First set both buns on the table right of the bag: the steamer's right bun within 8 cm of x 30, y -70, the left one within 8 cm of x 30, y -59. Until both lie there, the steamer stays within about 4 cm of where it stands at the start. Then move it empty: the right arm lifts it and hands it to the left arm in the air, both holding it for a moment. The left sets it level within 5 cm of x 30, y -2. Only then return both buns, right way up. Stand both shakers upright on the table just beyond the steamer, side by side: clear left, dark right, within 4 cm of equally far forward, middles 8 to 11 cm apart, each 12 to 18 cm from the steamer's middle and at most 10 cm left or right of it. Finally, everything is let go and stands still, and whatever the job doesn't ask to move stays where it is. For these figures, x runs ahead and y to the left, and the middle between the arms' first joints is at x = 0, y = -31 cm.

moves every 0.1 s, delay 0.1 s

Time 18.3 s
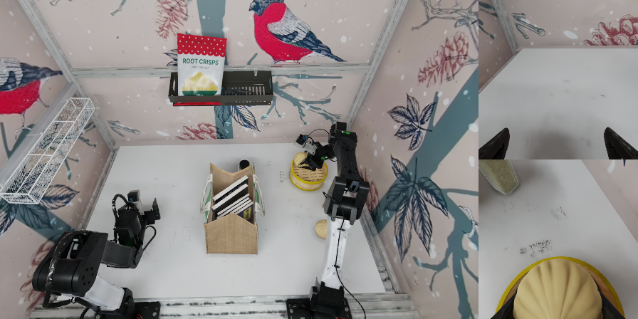C550 R568700416444576531542494591062 L406703369480528594598508518093

R485451474505507500500
R476436457505510500500
R472425454508512499500
R471435448507515499500
R473449446506517499500
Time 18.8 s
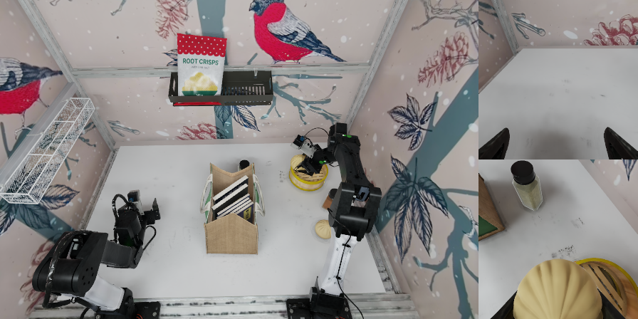C550 R559684399445575535549495587062 L406703369480528594598508518093

R480487450504520498500
R486517456504522498500
R497546468503524498500
R506559481504525498500
R514562493506525498500
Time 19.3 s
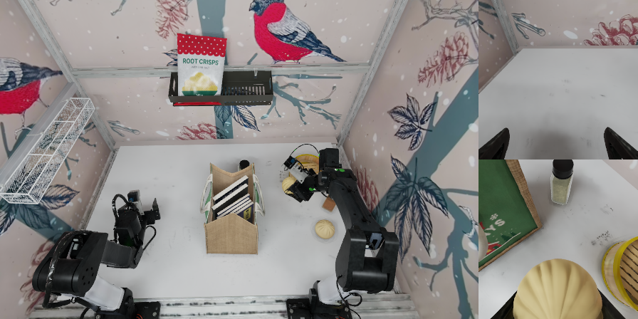C550 R549690372453578542565498576062 L406703369480528594598508518093

R518560499508525498500
R517553504507519498500
R514547508507514498500
R510531513506509498500
R508525511504506498500
